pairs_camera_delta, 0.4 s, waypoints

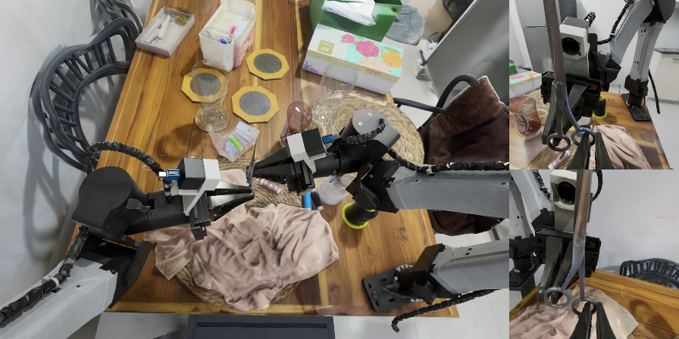R -2 2 435, -98 14 -16, -18 -94 28, 7. L -13 39 408, 97 -16 18, 22 87 -45, 7. Camera 596, 9 -45 -89

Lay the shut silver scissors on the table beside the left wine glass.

R: position x=-2 y=+1 z=-1 rotation rx=+0.1 ry=+0.1 rz=+0.2 grip=-7 | L: position x=+5 y=+12 z=-16 rotation rx=-17.3 ry=+2.4 rz=-2.0 grip=-7
